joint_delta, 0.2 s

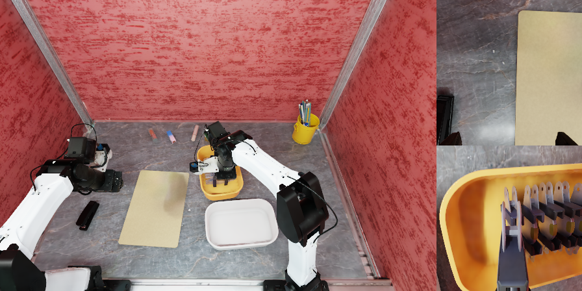R joints 34 109 94 -59 3 -63, 358 -79 143, 27 10 -96, 95 11 28, 7. L joints 0 74 62 -54 3 1, 295 296 169, 40 -5 -92, -4 -100 4, 69. Camera -128 -62 888, 63 0 -77, 0 -100 0

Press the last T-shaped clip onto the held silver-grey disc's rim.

R502507499475505501493 L504492492515476494501
